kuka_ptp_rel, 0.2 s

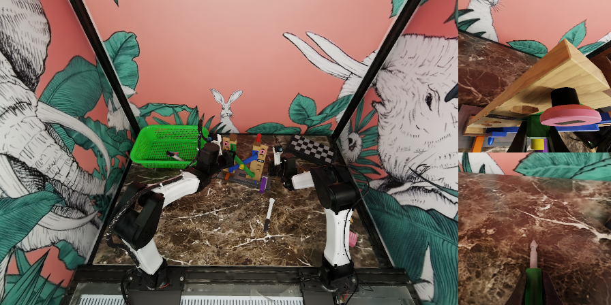R joints 15 124 61 31 -1 4, 520 -173 27, 81 21 -54, 21 -98 -6, 15. L joints -29 98 60 15 5 -40, 438 40 197, 75 -53 -39, -21 -75 62, 20. Camera -122 54 879, 64 0 -77, 1 -100 1

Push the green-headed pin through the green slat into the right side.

R: PTP_REL {A1 2.07, A2 -4.76, A3 -4.27, A4 -1.76, A5 4.33, A6 5.07}
R: GRIP(0.0)
L: GRIP(0.0)
